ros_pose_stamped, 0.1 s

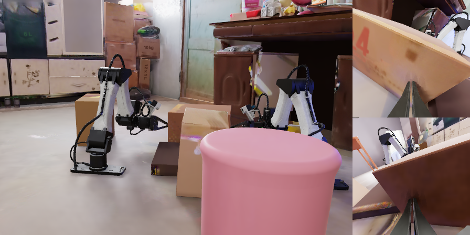R 352 -131 112, -8 100 -2, 95 7 -31, 4. L 376 187 106, 24 -96 -11, -91 -26 32, 4. Camera -1049 4 439, 98 10 -20, 10 -99 2
right_pose: {position: {x: 0.3515, y: -0.1308, z: 0.1117}, orientation: {x: -0.561, y: -0.442, z: -0.387, w: 0.584}}
right_gripper: {position: 0.0042}
left_pose: {position: {x: 0.3757, y: 0.1872, z: 0.1062}, orientation: {x: 0.656, y: -0.356, z: 0.450, w: 0.491}}
left_gripper: {position: 0.0036}

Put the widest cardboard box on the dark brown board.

right_pose: {position: {x: 0.3524, y: -0.1291, z: 0.1176}, orientation: {x: -0.556, y: -0.446, z: -0.393, w: 0.581}}
right_gripper: {position: 0.0034}
left_pose: {position: {x: 0.3702, y: 0.1796, z: 0.1205}, orientation: {x: 0.639, y: -0.372, z: 0.458, w: 0.494}}
left_gripper: {position: 0.0050}
